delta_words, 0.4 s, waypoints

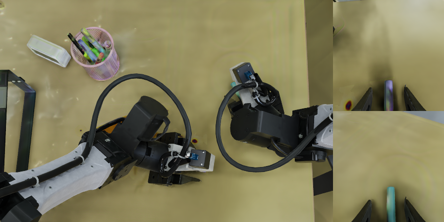R 83 859 273, -37 62 69, 88 0 48, 45. L -10 859 120, 73 67 -13, -17 -1 -98, 44. Camera 873, -8 96 27, 100 8 0

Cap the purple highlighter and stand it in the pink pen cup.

R right 2 down 5 away 1 tipright 1 open 1 L left 1 down 3 ccw 1 tipleft 1 open 1
